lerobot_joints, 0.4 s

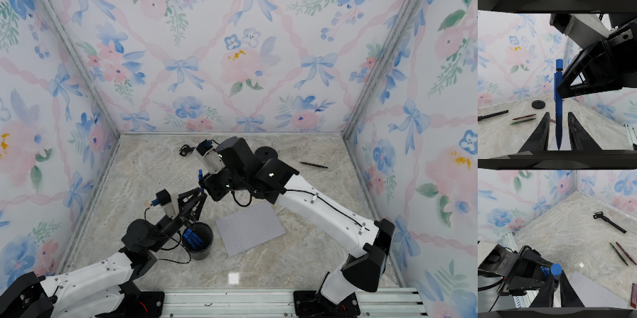R joints 53 92 97 -45 -9 9, 253 70 315, 34 70 -63, 79 -57 -22, 9. L joints -41 56 12 58 3 -12, 241 84 273, 69 -68 24, -72 -66 20, 28. Camera -126 -18 888, 63 -1 -78, -1 -100 1
{"right_j1.pos": 52.6, "right_j2.pos": 91.8, "right_j3.pos": 97.4, "right_j4.pos": -45.1, "right_j5.pos": -8.9, "right_j6.pos": 8.6, "right_grip.pos": 10, "left_j1.pos": -41.3, "left_j2.pos": 56.4, "left_j3.pos": 12.5, "left_j4.pos": 58.1, "left_j5.pos": 3.2, "left_j6.pos": -11.8, "left_grip.pos": 30}

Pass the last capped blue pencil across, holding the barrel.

{"right_j1.pos": 52.6, "right_j2.pos": 91.7, "right_j3.pos": 97.3, "right_j4.pos": -44.6, "right_j5.pos": -8.8, "right_j6.pos": 8.9, "right_grip.pos": 0, "left_j1.pos": -40.2, "left_j2.pos": 51.2, "left_j3.pos": 12.2, "left_j4.pos": 52.0, "left_j5.pos": 4.8, "left_j6.pos": -12.2, "left_grip.pos": 31}
